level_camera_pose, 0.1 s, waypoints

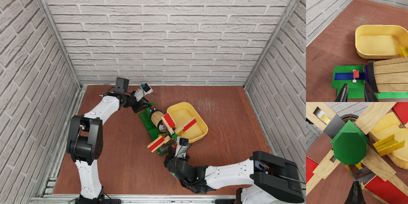R 84 785 362, -27 38 89, 92 37 13, 0. L -27 733 589, 73 59 34, 42 0 -91, 23. Camera 901, 0 77 63, 100 0 0
R521696340473538589592537513000 L493683397573559534542500409023

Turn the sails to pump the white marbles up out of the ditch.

R534695346471537588591539513000 L493683397574558533542499409023
